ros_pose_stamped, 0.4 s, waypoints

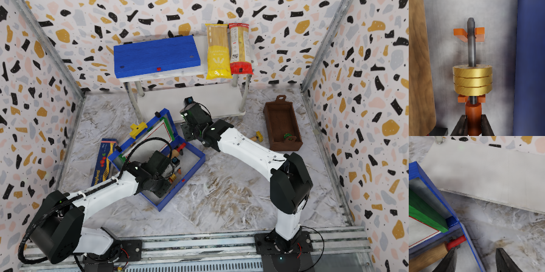R 403 9 188, 66 25 -70, 33 -94 -3, 43. L 229 132 42, 27 -15 -95, -67 -74 -7, 15. Camera -121 -12 949, 53 -3 -85, -5 -100 0
right_pose: {position: {x: 0.4033, y: 0.0090, z: 0.1878}, orientation: {x: -0.911, y: -0.148, z: -0.377, w: 0.077}}
right_gripper: {position: 0.0435}
left_pose: {position: {x: 0.2287, y: 0.1319, z: 0.0421}, orientation: {x: 0.919, y: -0.363, z: 0.154, w: 0.023}}
left_gripper: {position: 0.0154}

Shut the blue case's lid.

right_pose: {position: {x: 0.4050, y: 0.0660, z: 0.2371}, orientation: {x: -0.854, y: -0.281, z: -0.408, w: 0.161}}
right_gripper: {position: 0.0438}
left_pose: {position: {x: 0.2286, y: 0.1320, z: 0.0420}, orientation: {x: 0.921, y: -0.357, z: 0.151, w: 0.025}}
left_gripper: {position: 0.0000}
